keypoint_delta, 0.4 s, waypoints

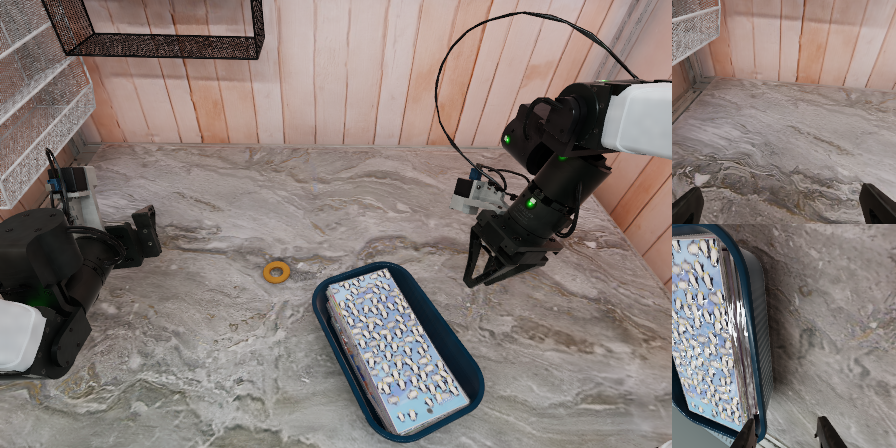R 208 409 322, -36 92 -13, 85 38 36, 35. L -309 408 422, -11 19 98, 99 -6 12, 91. Camera 534, 2 70 71, 100 -4 0

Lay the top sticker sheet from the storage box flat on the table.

R499496497501498493493497490
